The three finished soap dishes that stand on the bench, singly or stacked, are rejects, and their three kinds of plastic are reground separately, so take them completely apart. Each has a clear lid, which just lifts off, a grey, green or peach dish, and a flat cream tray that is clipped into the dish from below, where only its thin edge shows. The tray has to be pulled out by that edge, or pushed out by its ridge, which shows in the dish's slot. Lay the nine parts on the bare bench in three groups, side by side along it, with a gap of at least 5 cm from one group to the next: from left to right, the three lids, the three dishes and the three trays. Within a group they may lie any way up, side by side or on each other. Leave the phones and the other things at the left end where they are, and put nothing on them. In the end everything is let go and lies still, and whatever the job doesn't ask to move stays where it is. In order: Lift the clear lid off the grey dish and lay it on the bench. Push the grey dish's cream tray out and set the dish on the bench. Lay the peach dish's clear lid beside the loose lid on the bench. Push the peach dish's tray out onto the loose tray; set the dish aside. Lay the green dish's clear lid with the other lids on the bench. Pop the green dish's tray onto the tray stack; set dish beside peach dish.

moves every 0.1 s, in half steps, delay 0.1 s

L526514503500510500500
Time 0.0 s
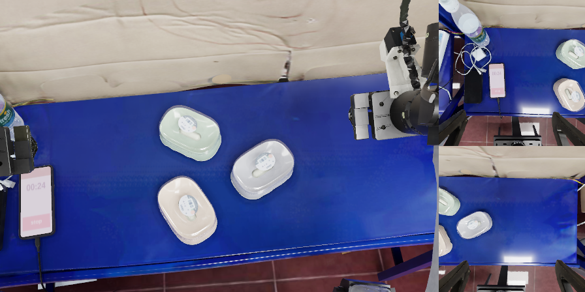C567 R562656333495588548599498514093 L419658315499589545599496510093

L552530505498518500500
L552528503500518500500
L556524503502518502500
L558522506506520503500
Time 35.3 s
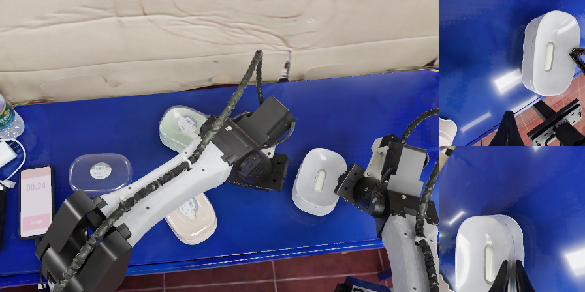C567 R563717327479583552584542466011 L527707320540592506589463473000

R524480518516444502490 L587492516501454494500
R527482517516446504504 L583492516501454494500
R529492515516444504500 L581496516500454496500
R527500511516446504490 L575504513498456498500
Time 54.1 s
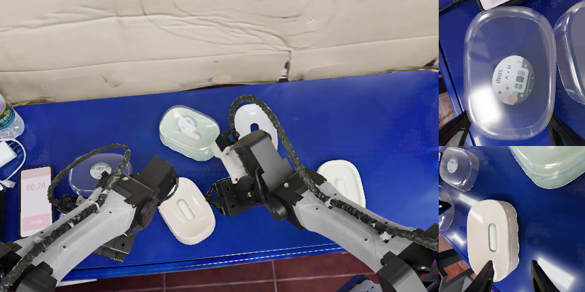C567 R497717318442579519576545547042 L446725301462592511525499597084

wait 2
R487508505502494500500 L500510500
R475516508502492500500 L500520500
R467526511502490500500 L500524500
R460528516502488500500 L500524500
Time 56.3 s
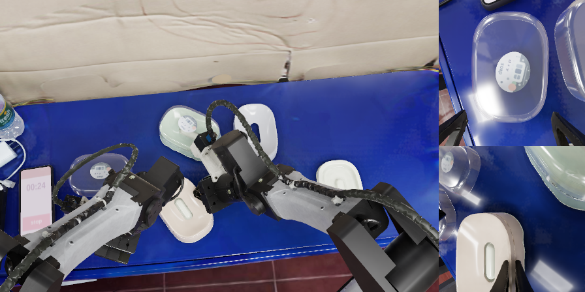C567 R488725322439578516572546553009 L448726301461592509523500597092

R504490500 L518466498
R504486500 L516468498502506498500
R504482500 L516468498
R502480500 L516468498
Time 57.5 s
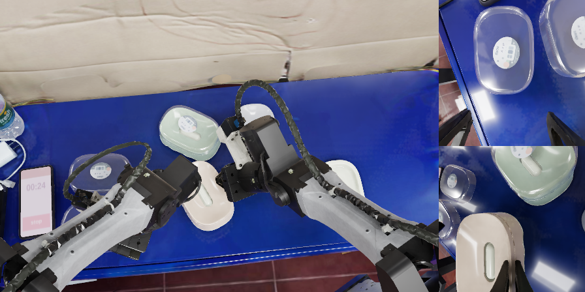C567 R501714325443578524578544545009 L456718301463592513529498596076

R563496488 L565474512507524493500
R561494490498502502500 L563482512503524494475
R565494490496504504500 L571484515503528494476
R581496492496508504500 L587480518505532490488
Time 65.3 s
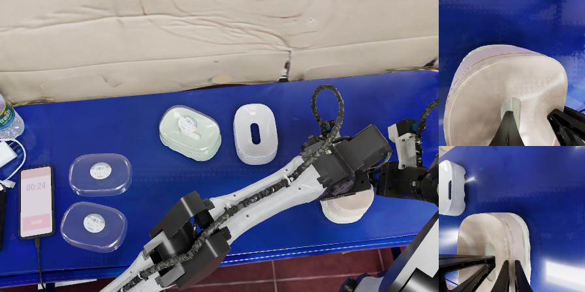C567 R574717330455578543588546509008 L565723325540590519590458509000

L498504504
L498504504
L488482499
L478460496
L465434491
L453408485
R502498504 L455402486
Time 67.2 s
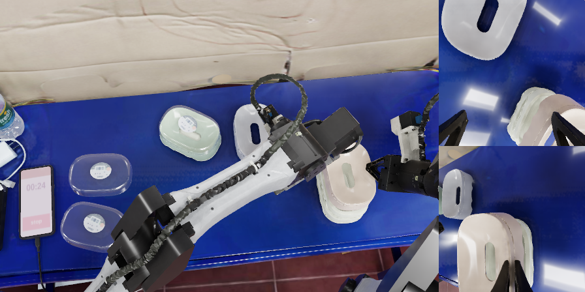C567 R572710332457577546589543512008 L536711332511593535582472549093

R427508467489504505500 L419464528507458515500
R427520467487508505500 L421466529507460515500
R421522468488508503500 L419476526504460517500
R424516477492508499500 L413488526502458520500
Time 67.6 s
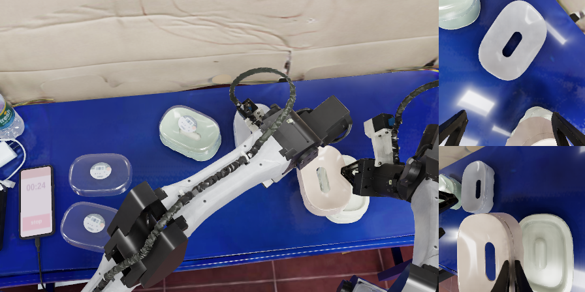C567 R558708327453577544588545514008 L527708337500593538574474562093

R429514483494512499500 L409496527500456522500
R441518486494512499500 L413502522498460522500
R443522488494514497500 L401510523496458526500
R448524493496516498500 L399512522494460525500
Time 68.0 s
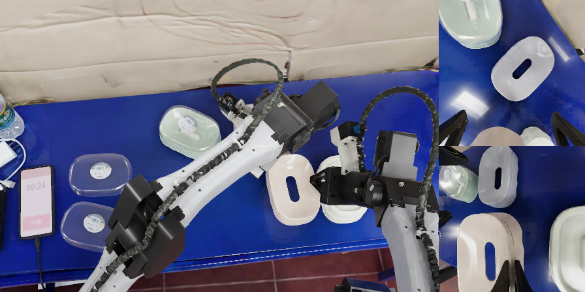C567 R544708323452577541587546515008 L518707341489592537563477575093

R458522498498516496500 L410510519494464524500
R478526504500516496500 L418516514492472523500
R491530511500516496500 L431518507492480521500
R495534510500514496500 L440520502492486519500
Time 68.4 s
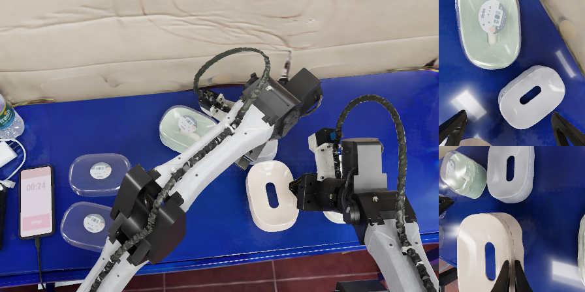C567 R535711321452578541588547513008 L509710346478592532552483584093

R495532510502510496500 L445518503494490518500
R499524510502508496500 L454512502494492516500
R505524511503508494500 L458514500494494516500
R509526511503506494500 L460516500495494514500
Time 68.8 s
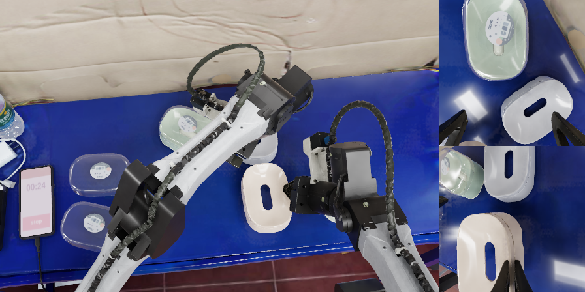C567 R533714321453578541588547511008 L505712347475592529549486586093

R509532507503506494500 L460518498495496514500
R510532505502506496500 L460520500495496514500
R509530507502504496500 L462518502495496514500
R507524509502504496500 L467510505497498512500
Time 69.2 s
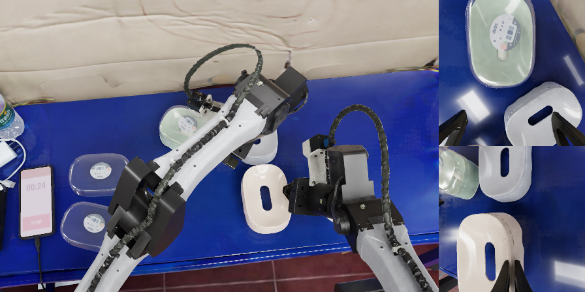C567 R533716321454578542588547509008 L503714347473593527548489587093

R507520509503504494500 L472508501497498512500
R509516507503504494500 L474508499497498512500
R510514505503502494500 L474508499497498512500
R510514503 L474506499497498510500
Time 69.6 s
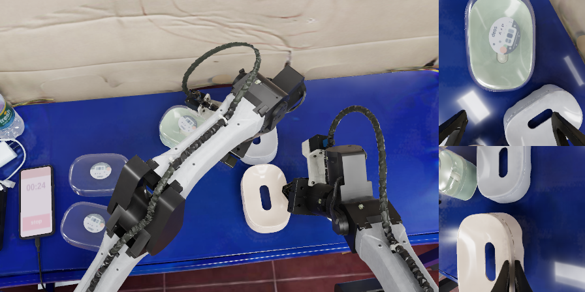C567 R533717321454578542588547509008 L502715347473593526548490587093

R510514503 L476504500497498510500
R510514503 L476502498497498510500
R510514503 L476502498497498510500
R510514503 L476504498497498510500
R510514503 L476504498497498510500
R508514503 L474502497497498510500
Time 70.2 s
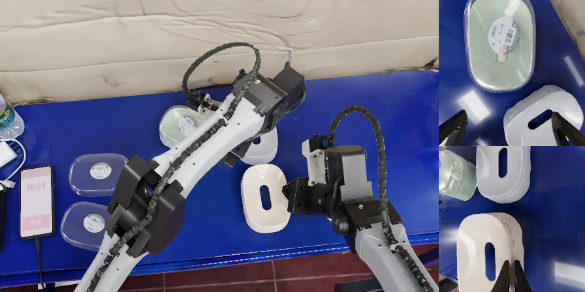C567 R533718321455578543588546509008 L502715348473593526548490587093

R506510503 L476502498497498510500
R504504502 L476502498497498510500
L476502498497498510500
L474502497497498510500
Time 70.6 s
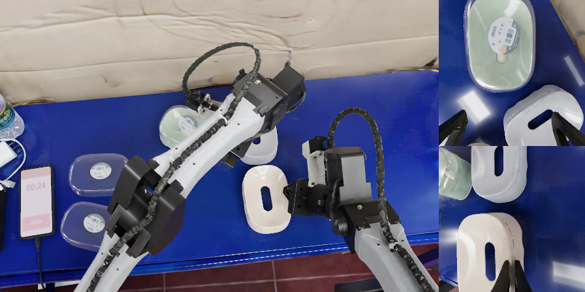C567 R534719321456579543589545509008 L502715348473593526548490587093

L474502497497498510500
L476502498497498510500
L478504496497498510500
L478502496497498510500
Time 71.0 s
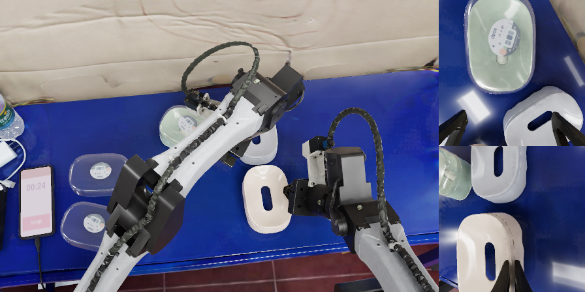C567 R534719322456579543589544509008 L502715348472593526548490587093

L480502496497498510500
L478502496497498510500
L480502496497500510500
L480500496499498510500
L480500496499498510500
L480500496499498510500
L480500494497498510500
L480500494497498510500
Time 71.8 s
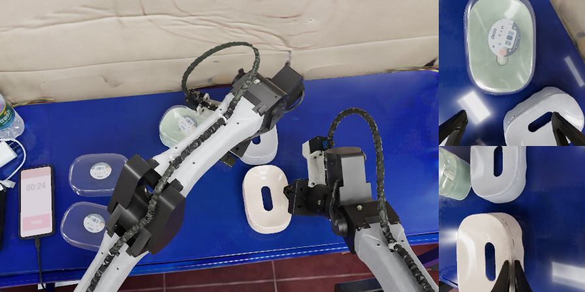C567 R534719322456579543589544509008 L501715348472592526548490587093

L482500494497498508500
L484500496497498506500
L484500496497498506500
L484500496499498506500
L484500496497498506500
L484500496497498506500
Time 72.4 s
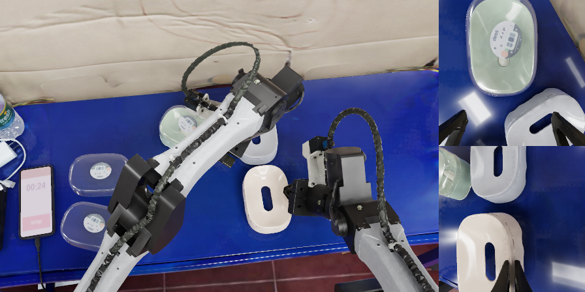C567 R534719322456579543589544509008 L501716348471592526548491587093

L486498497
L486498497
L486498497
L486498497
L486498497
L488498497
L488498499
L490498499
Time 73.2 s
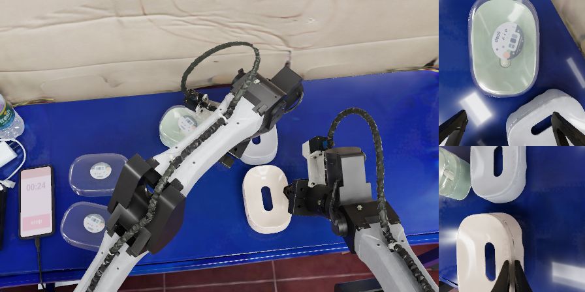C567 R534719322456579543589544509008 L500716347470592525548492587093

L492498499
L494498499
L494498499
L494498499
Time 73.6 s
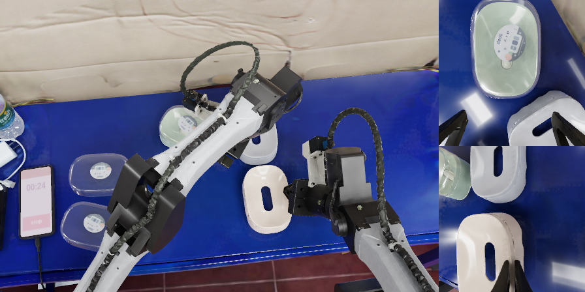C567 R534719322456579543589544509008 L500716347469592525548493587093

L496498500
L496498500
L496498502
L496498500
L496498500
L496498500
L494498501
L496498500
L496498500
L496498500
L496498500
R500512500 L485508505
R500524500 L477520508498500504500
R500532500 L471532511496500504500
R500530504 L472532517496502502500
R497516508 L476534520498502502500
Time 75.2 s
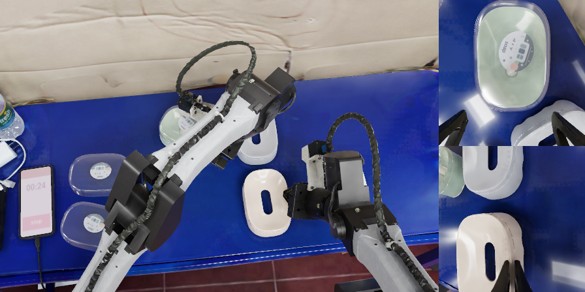C567 R534723320456580542589544509008 L496719348466592522547497588093

R497504510 L480536518496504502500
R497498508504500502528 L485536515
R500500504502502502528 L489534513496504502500
R500502502500500500517 L493526507
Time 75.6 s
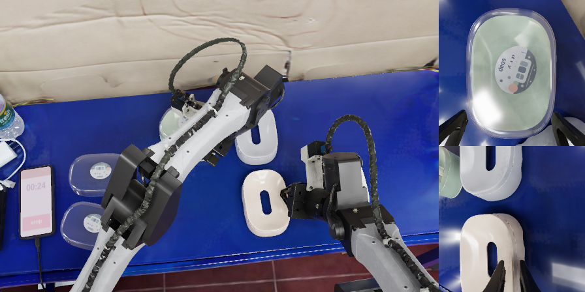C567 R534724322456579544589544510026 L492723350465592520547499588093

L499516506
R502480496 L504508504
R507458493 L504506502
R521434492496500500500 L502506502500502500477
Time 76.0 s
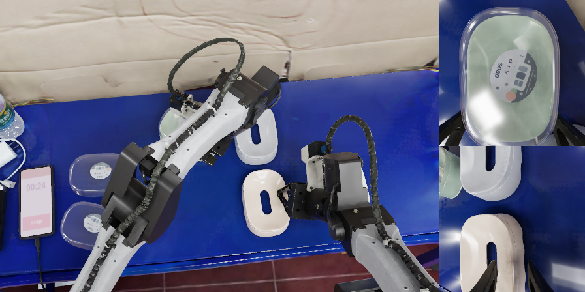C567 R534723321456579544589544509035 L491725351465592519547500588093

R535420495 L502506502500502500478
R531438489492496499500 L502506502500502500482
R540454482486490497477 L502506502500502500482
R546462478482488496477 L502506502500502500482
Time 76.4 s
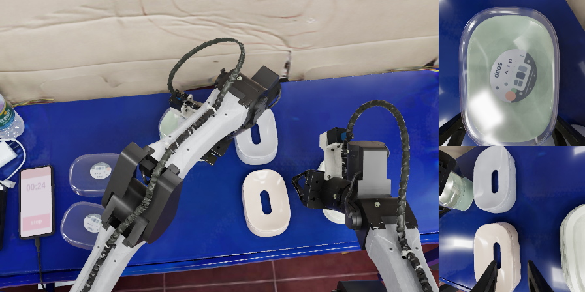C567 R541711324459578548590543507030 L491725351465592519547500588089

R556456485482488498487 L504506502
R567446488482484498488 L502482502
R576440487482482498488 L502458502
R572440485484480498500 L482446504500498498490
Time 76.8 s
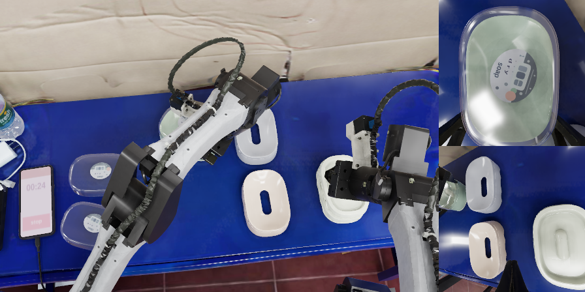C567 R554703325462582544592540504001 L491724351465592519548500588089

R558446482484478500500 L458440502498494500490
R539456476484478502500 L440446500496490502490
R532460479485482505500 L423448503498488500490
R530462481485484505500 L417452504502486498490
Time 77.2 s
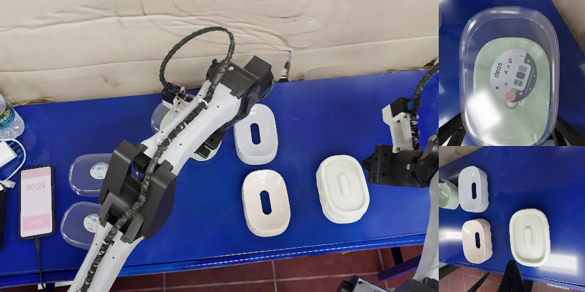C567 R568695327464585539593536506000 L486722353463592516545502589089

R530462485487486505500 L413454506504486496490
R513474485489490505500 L445456511509490493490
R512478483487492505500 L448462517511490493490
R514476483487492505500 L444466517511490493490
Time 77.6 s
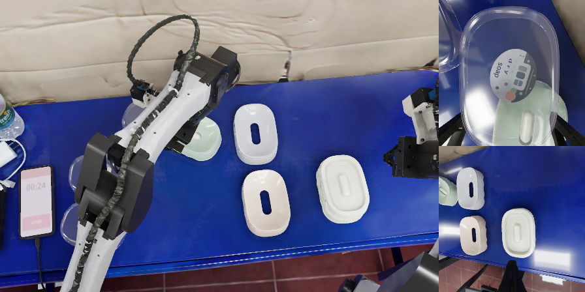C567 R574689327464586536593535509000 L472720353461591510537505593089

R527472491487494505500 L432468516511488495490
R517482490489494505500 L422468519511486495490
R500492484489494507500 L423468523513486495490
R488498483489496507500 L440470520513490495490
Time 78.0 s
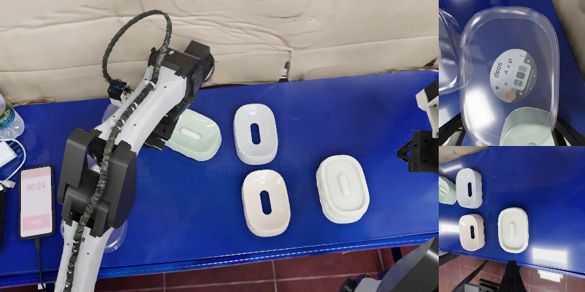C567 R579686328464587534593534510000 L460722355460591507530506595089

R487498485491498507500 L456478516513494495490
R491498489491498505500 L471484513513496495490
R491498489491498505500 L481486512513498495490
R491496489493498505500 L485484515513498495490
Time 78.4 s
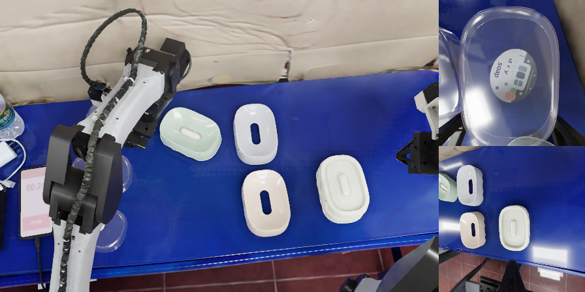C567 R579686327464587533593535510000 L452724356460592505525506597089

R491496491493498505500 L493482513513498495490
R491496491493498505500 L497480512513500495490
R491496491493498505500 L501484508510500497490
R491496491493498505500 L503484508510500497490
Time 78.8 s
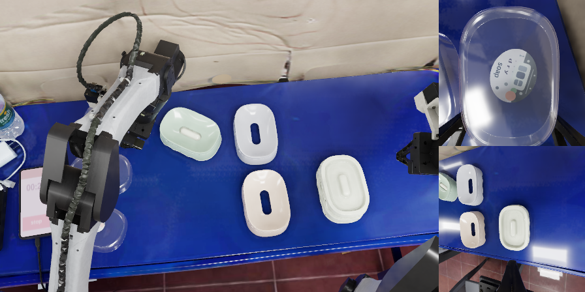C567 R579686327464587533593535511000 L450727357460592505524505597089

R491496491493498505500 L503484508510500497490
R491496491493500505500 L501486506510500497490
R491496491493500505500 L501482506508500497490
R493498493493500505500 L503476506508500497490
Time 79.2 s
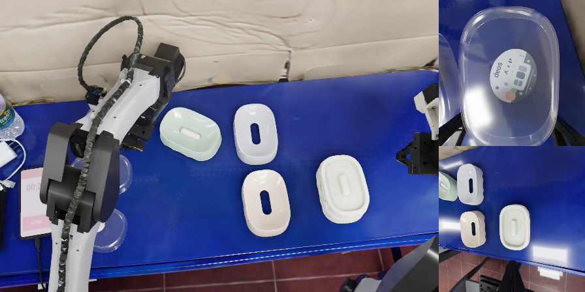C567 R579686327463587532593535511000 L450729357461592506525504597089

R492498495493500505500 L503472508510500497490
R494498495496500504500 L503472508508500497490
R494498495496500504500 L503472508508500497490
R494498495496500504500 L501472506508500497490
